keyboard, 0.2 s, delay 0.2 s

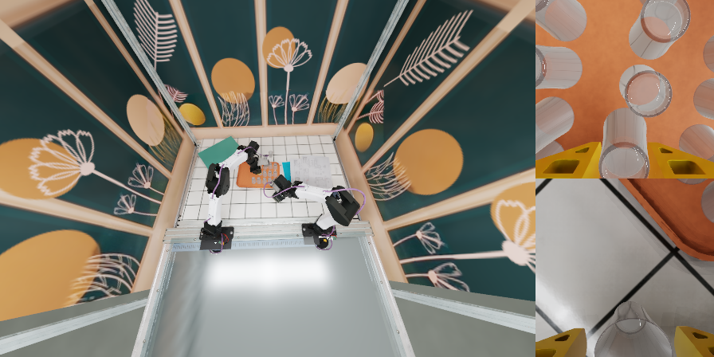R 51 901 391, -31 91 28, 67 0 74, 47. L -76 883 567, 33 94 6, 17 0 -99, 25. Camera 946, -2 87 49, 100 2 0

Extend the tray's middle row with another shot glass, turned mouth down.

R> x1 L> x14
